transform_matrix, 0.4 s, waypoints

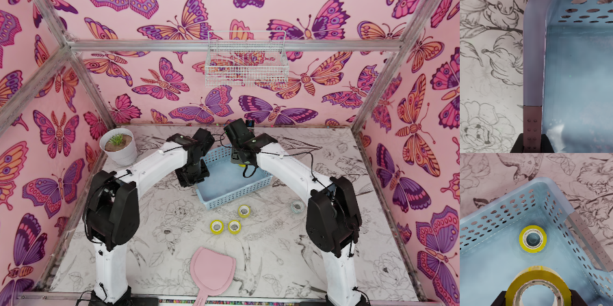R 470 -54 138, 59 -3 -81, -8 -100 -2, 46. L 391 135 80, 17 9 -98, 45 -89 0, 12. Camera -52 -13 815, 62 2 -79, 2 -100 -1
right matrix: 0.804 -0.081 0.589 0.470 -0.080 -0.996 -0.028 -0.054 0.589 -0.025 -0.808 0.138; gripper: 0.046
left matrix: 0.875 0.452 0.175 0.391 0.442 -0.892 0.093 0.135 0.198 -0.004 -0.980 0.080; gripper: 0.012

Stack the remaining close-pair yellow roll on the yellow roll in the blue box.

right matrix: 0.820 -0.073 0.567 0.489 -0.072 -0.997 -0.024 -0.045 0.567 -0.022 -0.823 0.122; gripper: 0.030
left gripper: 0.000
